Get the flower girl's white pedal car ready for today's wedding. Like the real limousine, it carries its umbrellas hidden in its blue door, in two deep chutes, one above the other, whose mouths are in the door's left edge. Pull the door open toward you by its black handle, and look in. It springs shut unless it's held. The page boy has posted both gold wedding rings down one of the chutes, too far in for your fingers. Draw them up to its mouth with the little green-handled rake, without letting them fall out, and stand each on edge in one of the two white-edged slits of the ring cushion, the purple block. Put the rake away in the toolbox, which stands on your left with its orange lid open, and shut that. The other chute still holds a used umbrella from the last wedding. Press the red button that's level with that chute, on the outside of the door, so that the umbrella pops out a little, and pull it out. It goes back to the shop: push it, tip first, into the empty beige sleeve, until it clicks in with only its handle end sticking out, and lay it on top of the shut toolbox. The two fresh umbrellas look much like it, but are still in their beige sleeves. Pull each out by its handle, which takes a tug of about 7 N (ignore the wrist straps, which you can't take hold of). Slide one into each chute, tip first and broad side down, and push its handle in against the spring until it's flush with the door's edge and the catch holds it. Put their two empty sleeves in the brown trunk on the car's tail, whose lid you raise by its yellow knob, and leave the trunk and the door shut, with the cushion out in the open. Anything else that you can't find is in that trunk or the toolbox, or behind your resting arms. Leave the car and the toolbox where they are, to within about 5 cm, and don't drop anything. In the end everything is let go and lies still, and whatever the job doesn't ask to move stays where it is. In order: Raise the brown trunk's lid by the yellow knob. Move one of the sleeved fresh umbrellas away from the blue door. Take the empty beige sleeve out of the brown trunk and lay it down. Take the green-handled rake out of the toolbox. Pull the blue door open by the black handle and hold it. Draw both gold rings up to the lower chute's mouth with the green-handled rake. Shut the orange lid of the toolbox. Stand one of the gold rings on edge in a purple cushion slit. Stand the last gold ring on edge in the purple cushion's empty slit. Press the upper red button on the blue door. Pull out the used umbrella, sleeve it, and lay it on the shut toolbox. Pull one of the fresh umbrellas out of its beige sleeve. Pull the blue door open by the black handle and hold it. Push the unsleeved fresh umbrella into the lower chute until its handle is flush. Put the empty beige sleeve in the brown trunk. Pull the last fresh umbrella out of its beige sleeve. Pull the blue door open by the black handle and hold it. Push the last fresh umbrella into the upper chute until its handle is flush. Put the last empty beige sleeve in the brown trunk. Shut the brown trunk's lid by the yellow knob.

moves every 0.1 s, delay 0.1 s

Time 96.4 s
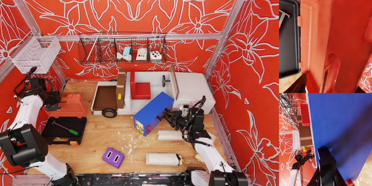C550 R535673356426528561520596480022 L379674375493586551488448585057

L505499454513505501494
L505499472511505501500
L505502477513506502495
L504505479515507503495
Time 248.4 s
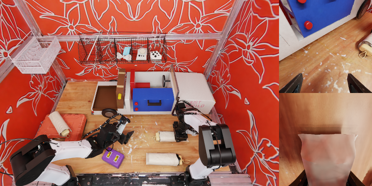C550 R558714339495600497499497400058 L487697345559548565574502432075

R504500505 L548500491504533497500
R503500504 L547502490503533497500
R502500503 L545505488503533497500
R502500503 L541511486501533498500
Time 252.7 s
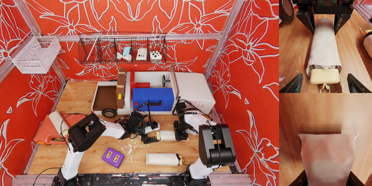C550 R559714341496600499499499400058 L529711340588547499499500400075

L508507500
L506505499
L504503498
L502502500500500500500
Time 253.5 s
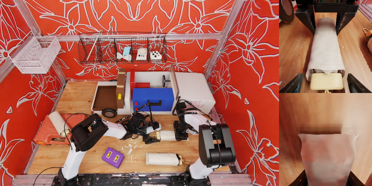C550 R559714341496600499499499400058 L531712341588547500500501400075

hold
hold
hold
hold
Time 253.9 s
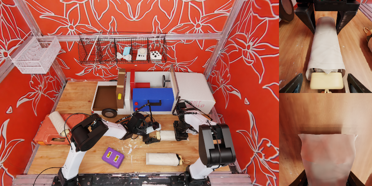C550 R559714341496600499499499400058 L531713341588547500500500400075

hold
hold
L500499499500500500460
L500499499500500500460
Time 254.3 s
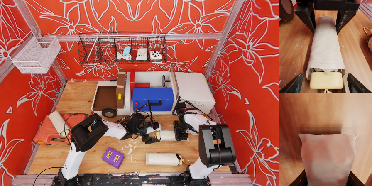C550 R559714341496600499499499400058 L531713341588548500500500400066

L500499499500500500460
L500499499500500500460
L500499499500500500460
L500498499500500500460
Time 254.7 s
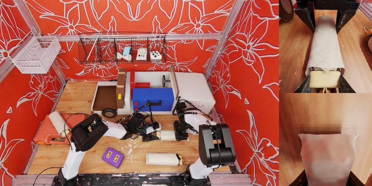C550 R560714341496600499499499400058 L531713341588548500500500400043

L500498500500500500460
R500501498 L494489498502502497490
R501503497499500500490 L487479497503504494490
R501503497 L481479498504504493490
R501503498 L477479497505505492490
R505503499 L471479498505506492490
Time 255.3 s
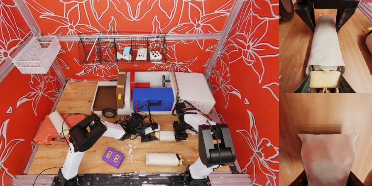C550 R559714340495600498499498400058 L527713340588548500500499400043

R504503499 L467479498506506492490
R503503499 L462480497505506492490
R503503499 L459482496505507493490
R503503499 L467482495505507493490
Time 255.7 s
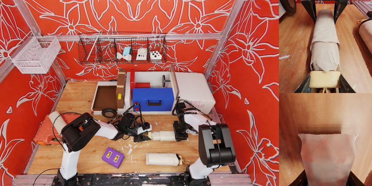C550 R559714340496600498499498400058 L516713340588548499500499400043

R502502499 L467484493504507494490
R502502499 L465486491502507495490
R501502499 L467487490502507495490
R501502499 L464489488500507495490
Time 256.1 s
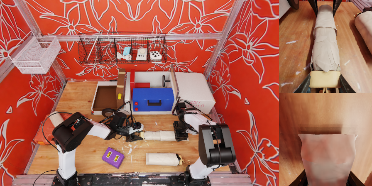C550 R559714340496600498499498400058 L504713340588548499500499400043

R501502499 L462490487499507495490
R501502499 L465491486498507496490
R501502499 L471477489498505496490
R501502499 L478464493499503496490
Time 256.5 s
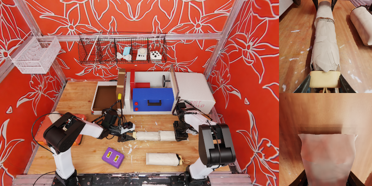C550 R559714340496600498499498400058 L493713340587549498500496400043

R501502499 L483459494499503495490
R501502499 L483455491500495496490
R501502499 L482456487500488498490
R501501499500500499522 L481459482502482497490
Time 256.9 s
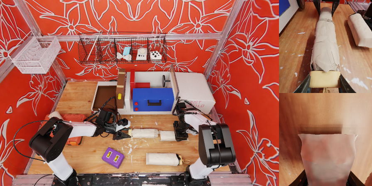C550 R559714340495600498499498400058 L487703339587549501504496400043

R501501499500500499522 L480464482503477497490
R501501499499500499519 L479478478500476499490
R498498501 L478486477499475500490
R497481500 L480490484499477500490
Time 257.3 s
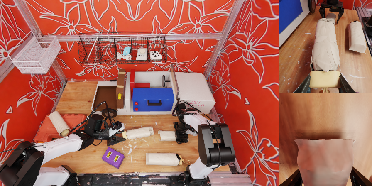C550 R560715340498600497499497400078 L480693330585549520524498403043

R496465498 L481494489499478500490
R496451497 L483496494499479500490
R496452498502501503500 L486498497500483500490
R491454506509501502483 L483496494501481499490
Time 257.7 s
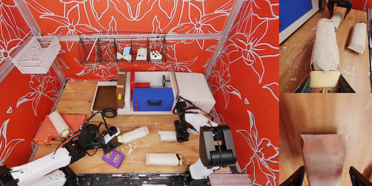C550 R560707340499600499499499400078 L475691323578552536543498410043

R486459512514502501483 L479496491502478499490
R487467512514502501491 L482495493503481499490
R482465517519502502500 L481495495504479498490
R480466520523502502500 L479497496504476498490
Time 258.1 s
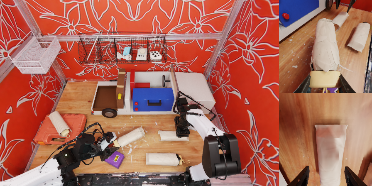C550 R559700342500600508497508400062 L471690318573551546553500415043

R475461523528502502500 L482499487503479497490
R474460524531502502500 L485494483504482495490
R475460524531502502500 L484492489504480494490
R475459525531502502500 L482492492504477494490
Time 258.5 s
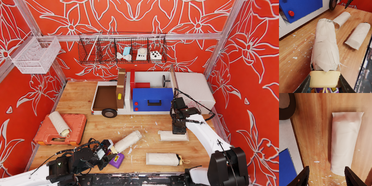C550 R553692347501595531498531405062 L469690309569549553560501420043

R475458526532503503500 L488503503503480496490
R475457526533503503500 L495510512503485497490
R473459522532501504500 L498506519503487496490
R471461519531500504500 L500500515503491495490
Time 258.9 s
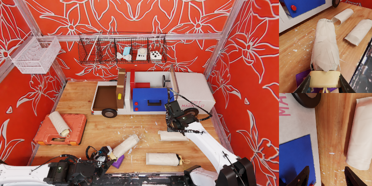C550 R546685352502583556499556417062 L467694305563552559566504425043

R471461519531500505500 L503488511503493491490
R473460520532501505500 L504483510503494490490
R476455523534502505500 L503485510503494491490
R477451525535503506500 L503486510503494491490
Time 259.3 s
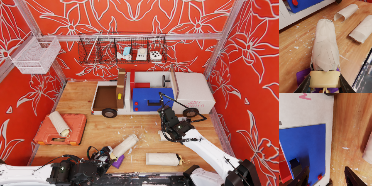C550 R537680356502564576502576436062 L467696305561553560568505427043

R475449524537502506500 L503486510504494491490
R473451523537501506500 L503486509504494491490
R471459520534499505500 L502487509504494492490
R471465519530497504500 L502488509503495493490
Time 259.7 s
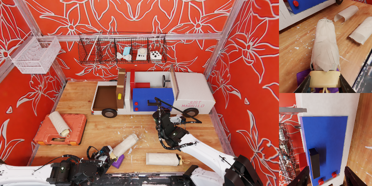C550 R532674360502543590500590457062 L467696306561552560568504427043

R475468524523495505500 L502488509503495493490
R478469531517494506500 L502488508503495493490
R483473537512495506500 L503488508503496493490
R486477540509495506500 L503488508503496493490
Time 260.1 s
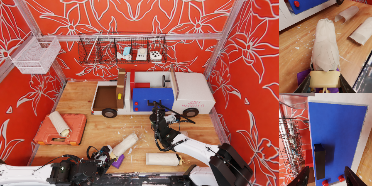C550 R527675367502529596502596471062 L467695306561552561569504427043

R484474529508494506500 L503488508503496493490
R483472517508492506500 L503488507503496493490
R482471508508492505460 L503488507503496493490
R483473506507493505460 L502489507503496493490
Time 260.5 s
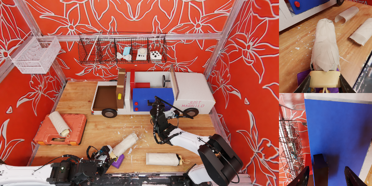C550 R527675374503528596501596472052 L467695306561551561569504428043

R485474505507494505460 L502490507503496494490
R486481503504493503477 L502490507503496494490
R486482503504493503479 L501491507503496494490
R486482503504493503479 L501491506503496495490
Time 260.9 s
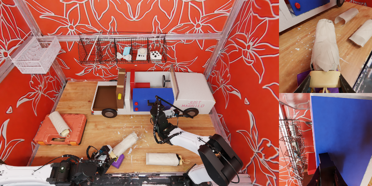C550 R527673375502525597500597475021 L467695306561550561569503428043

R486482503504493503479 L501492506503496495490
R486482503504493503490 L501492506502496495490
R486482503504493503490 L501492506502496495490
R486482503504493503490 L502492506502497495490
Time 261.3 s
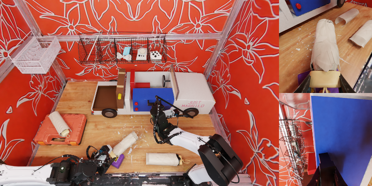C550 R527673375502525597500597475021 L467694306561550562570504428043

R487481503504494503490 L502492505502497495490
R486484494504486502490 L502492505502497495490
R485486486503478501490 L502492505502497495490
R486488478503469501490 L502492505502497495490
R486490472503465500490 L502492505502497495490
R487493469502464500490 L501493505502497496490
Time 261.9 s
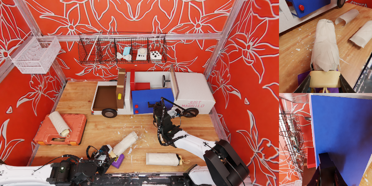C550 R528673371486526595504596474021 L467694307561549562570503429042

R488496468501464499490 L500495504502498497490
R489497468501464499490 L500498503
R490497467501464500490 L500499502
R496496471502469500490
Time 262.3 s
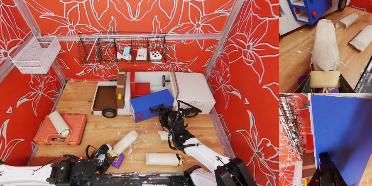C550 R530673365464527590510596475022 L468693307562547563571502430042

R501495475502473500490
R497495480502480500490
R498494481502480500490
R500493481503479500490
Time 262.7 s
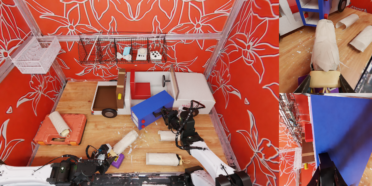C550 R533673361447527581515596478022 L468692308562546564571502430042

R498492483503482501490
R498491486503483501490
R499490488503484501490
R501490489502484501490
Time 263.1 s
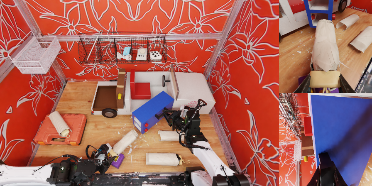C550 R535673359438527573518596480022 L468692308561546564572502430042

R501490490502485501490
R501490491502487501490
R499490493502490501490
R499490493503492501490
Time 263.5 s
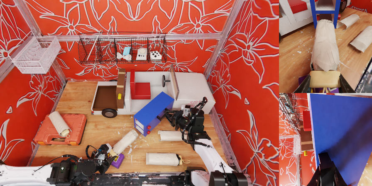C550 R537673358431527567520596481021 L468692308561546564572502430042

R499493493502494501490
R500496493500496501490
R500497493500496501490
R500497493500496501490
R500497493500496501490
R500497493500496501490
R500497493500496502490
R500497493500496501490
R500497493500496501490
R500497493500496501490
R500497493500496502490
R500497493500496502490
R500497493500496501490
R500497493500496501490
R500497493500496501490
R500497493500496501490
R500498495500498501490 L507492504499498502490
R500499498500499500490 L514484507499497504490
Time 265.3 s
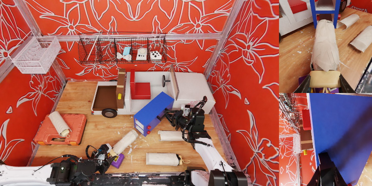C550 R537673357430528565520596481022 L468693308561547564572503430042

R500499498 L519480510499496505490
R500499498 L521476509500497503490
R500499498 L519479509500497501490
R500499498 L517483509500497501490
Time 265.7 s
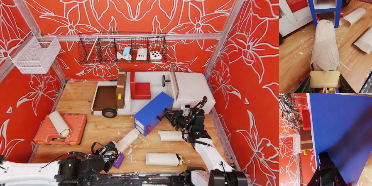C550 R537673357430528565520596481022 L472692311553553566573509433042

R500499498 L519482508500498501490
R500499498 L522481507
R500499498 L526484510501503494490
R500499498 L529490514501507489490
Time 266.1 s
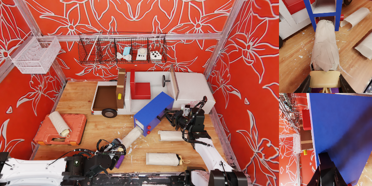C550 R537673357430528565520596481022 L476690313550556567575512435042

R500499498 L528495519501509485490
R500499498 L528499519501512483490
R500499498 L528499522502510485490
R500499498 L530495526502508487490
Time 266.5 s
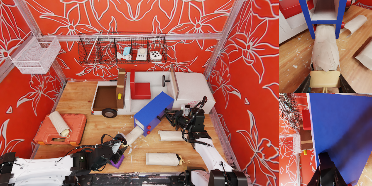C550 R537673357430528565520596481022 L481692320557551564573505432042

R500499498 L534489529502504490490
R500499498 L535487531502502493490
R500499498 L538485532502501495490
R500499498 L537486533502501496490
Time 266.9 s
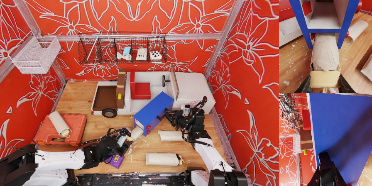C550 R537673357430528565520596481022 L489694329561549563572501430042

R500499498 L536486531502502496490
R500499498 L534487529502502496490
R500499498 L528488524502502496490
R500499498 L523489519501502496490
